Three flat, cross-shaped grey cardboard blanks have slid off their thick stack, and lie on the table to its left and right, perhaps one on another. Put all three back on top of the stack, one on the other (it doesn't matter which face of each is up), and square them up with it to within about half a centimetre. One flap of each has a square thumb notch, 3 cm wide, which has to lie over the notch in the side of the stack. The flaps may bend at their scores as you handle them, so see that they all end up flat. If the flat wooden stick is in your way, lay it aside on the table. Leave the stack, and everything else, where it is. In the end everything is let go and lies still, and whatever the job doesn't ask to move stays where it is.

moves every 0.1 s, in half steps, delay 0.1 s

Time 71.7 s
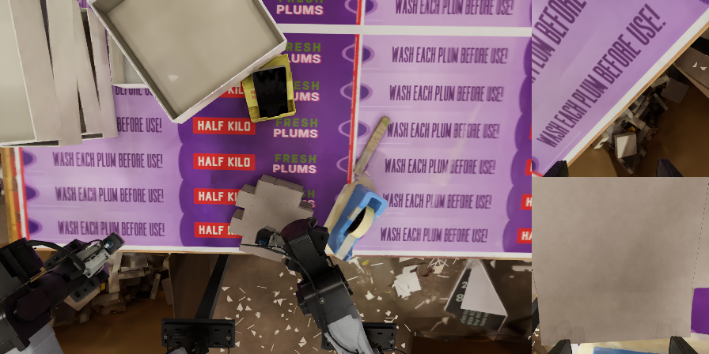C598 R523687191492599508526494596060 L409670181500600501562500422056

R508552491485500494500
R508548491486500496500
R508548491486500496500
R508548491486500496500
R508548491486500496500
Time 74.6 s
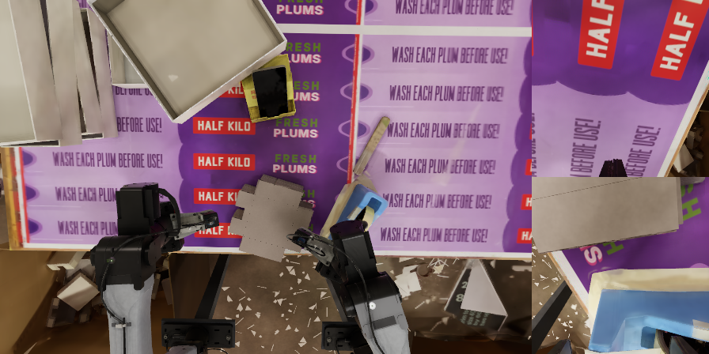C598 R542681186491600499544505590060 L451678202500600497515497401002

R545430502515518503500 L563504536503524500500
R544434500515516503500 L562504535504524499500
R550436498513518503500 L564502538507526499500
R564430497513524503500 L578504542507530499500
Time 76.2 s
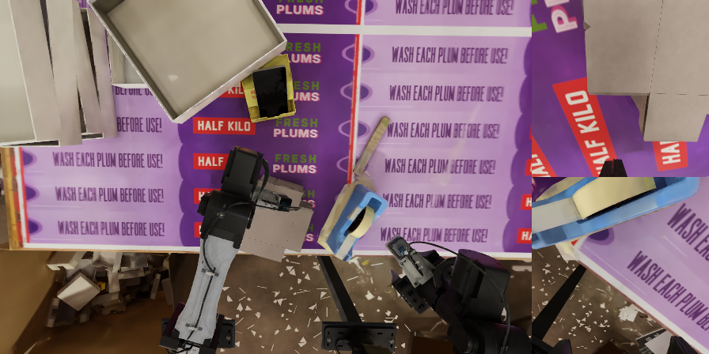C598 R577665182491599505576504565060 L488689219501600501475502403002

R500460500513500497500 L521522501
R500466500512500498500 L517518502498502501500
R500480500507500499500 L513518497
R500494500 L513522494
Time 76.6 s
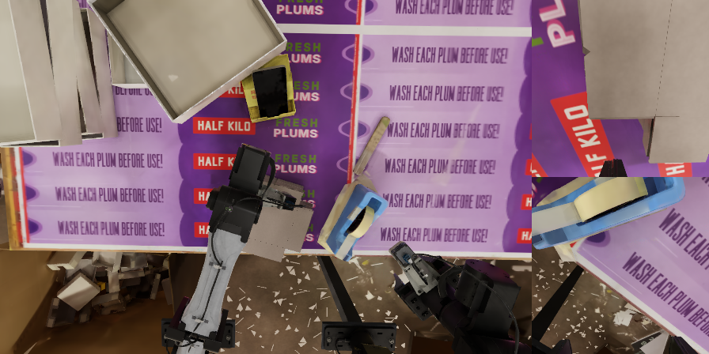C598 R577660182492599510576500565060 L490691219500600500473500404002

L512522496
L511526494
L508522494
L509512492
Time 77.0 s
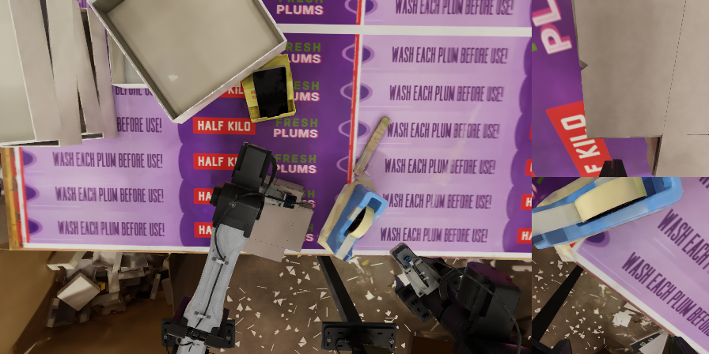C598 R577659182492599511576499565060 L491695219500600499473499404002

L509504492
L509500495
L509498495
L509496495
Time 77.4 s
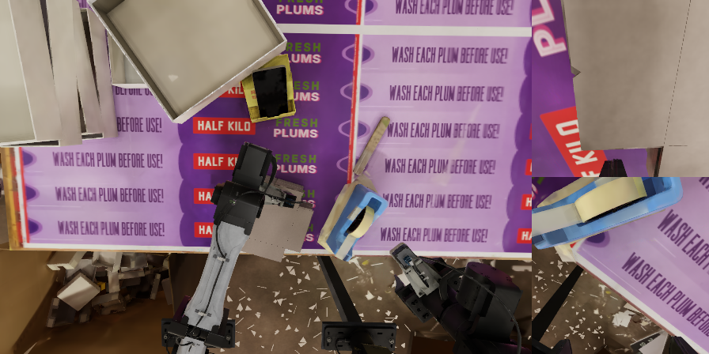C598 R577659182491599511576499566060 L491696219500600498473498404002

L509496495
L507496497
L503496497
hold
hold
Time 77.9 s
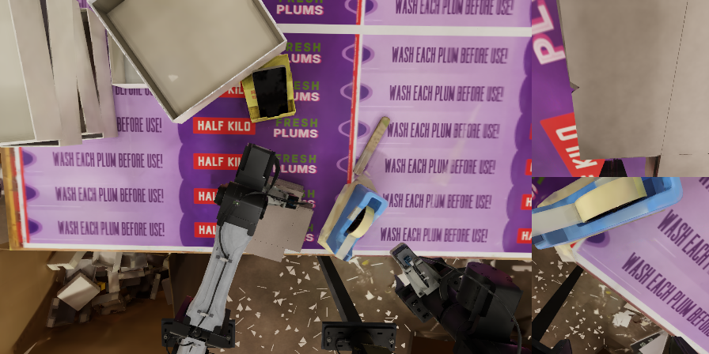C598 R577659182491599511576499566060 L492697218500600498472498404002

L498494501
L498494501
L498494501
L498494501
L500494503
L500494503
L500494503
L500494503
L501494502
L501496502
L504496502
L507496499
L510496500
L513496497
L514496499
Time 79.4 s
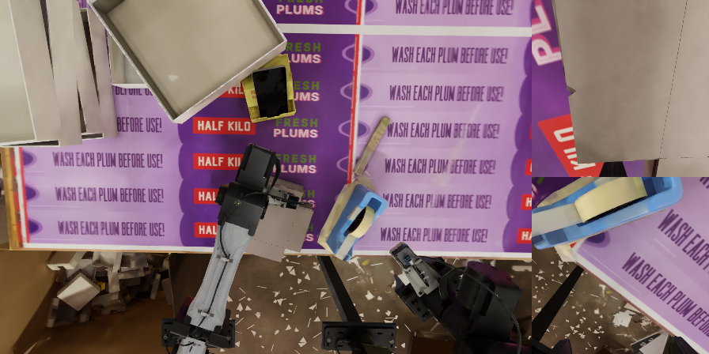C598 R577660182491599511576500566060 L492697218499600497473497404002

L514496499
L510496500
L508496501
L506496501
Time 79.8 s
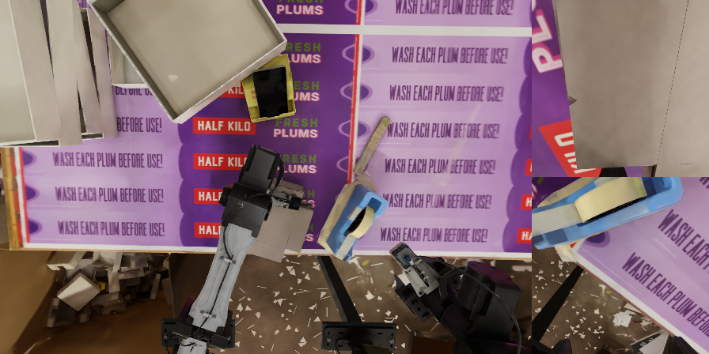C598 R577660182491599511576500566060 L493697217499600498473497404002

L506496501
L506496501
L506496501
L506496501
L504496502
L504496502
L503496503
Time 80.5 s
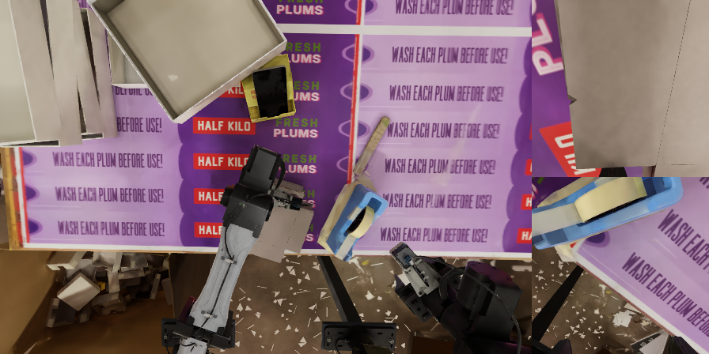C598 R577660182491599511576500566060 L494697217499600498473498404002

L501496502
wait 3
L493488503
L485478504502500499500
L482458499505500493500
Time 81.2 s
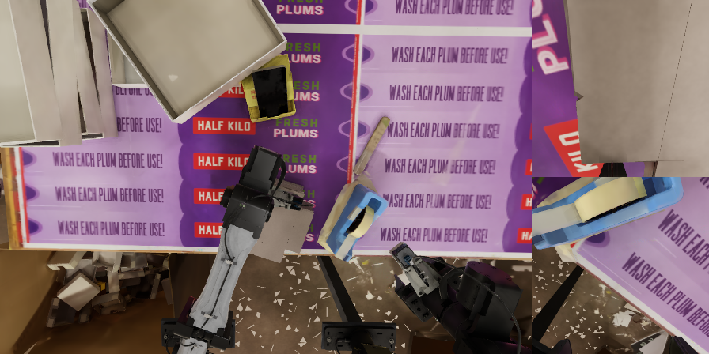C598 R577660182491599511576500566060 L494695218499600499473499404002

L480448488504500492500
L476430470503502485519
L475426456502502480519
L477426439500504474532
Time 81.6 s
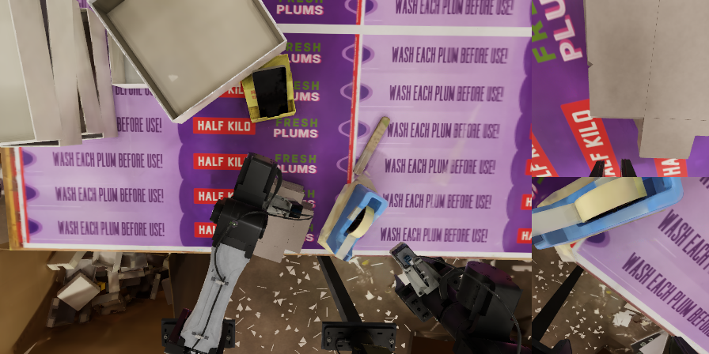C598 R577660182491599511576500566060 L493684216505600504473505404016

L482428430499504470523
L487426423497506464534
L490426418497506461524
L493426415496508460534
